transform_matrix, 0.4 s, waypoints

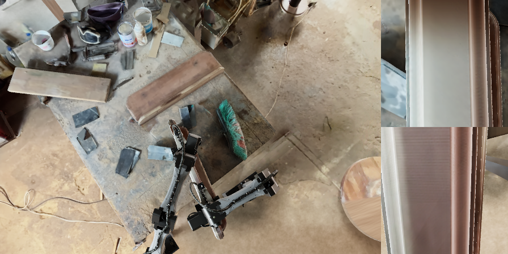R 54 -58 174, 16 -8 -98, -21 -98 5, 72. L 352 -111 166, 48 -9 -87, -21 -98 -2, 71. Camera 98 10 1415, 24 -17 -96, -57 -82 0
right matrix: 0.965 -0.209 0.161 0.054 -0.198 -0.977 -0.082 -0.058 0.175 0.048 -0.983 0.174; gripper: 0.072
left matrix: 0.849 -0.213 0.483 0.352 -0.193 -0.977 -0.091 -0.111 0.491 -0.016 -0.871 0.166; gripper: 0.071

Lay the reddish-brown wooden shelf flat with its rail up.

right matrix: 0.961 -0.210 0.179 0.058 -0.202 -0.978 -0.058 -0.053 0.188 0.019 -0.982 0.152; gripper: 0.065
left matrix: 0.845 -0.196 0.498 0.354 -0.177 -0.981 -0.085 -0.111 0.505 -0.016 -0.863 0.149; gripper: 0.064
